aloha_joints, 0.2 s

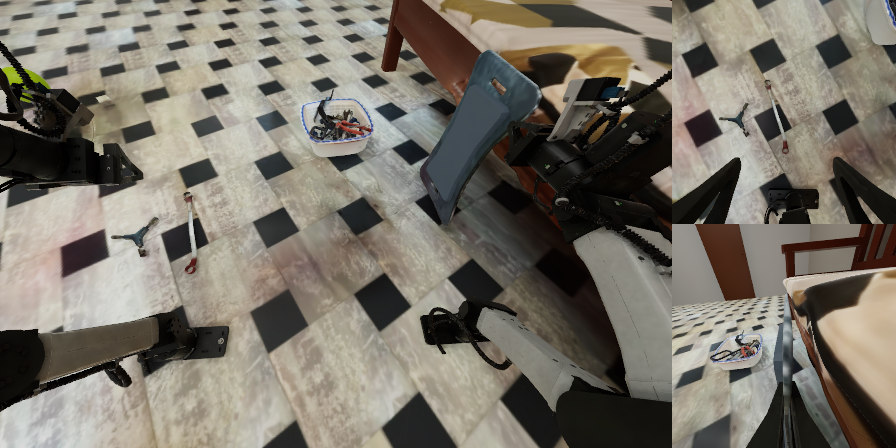R joints -19 54 52 -4 -22 2, 345 -401 354, 99 6 -10, 5 -100 -8, 6. L joints 14 78 99 -84 7 10, 276 400 308, 48 0 -88, 3 -100 2, 94. Camera -27 -6 620, 50 -5 -86, -5 -100 3
[0.243, 1.353, 1.732, -1.470, 0.116, 0.179, 1.00, -0.326, 0.946, 0.903, -0.067, -0.379, 0.037, 0.06]

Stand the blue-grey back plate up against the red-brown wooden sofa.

[0.243, 1.353, 1.732, -1.470, 0.116, 0.179, 1.00, -0.338, 0.881, 0.819, -0.008, -0.408, 0.175, 0.00]
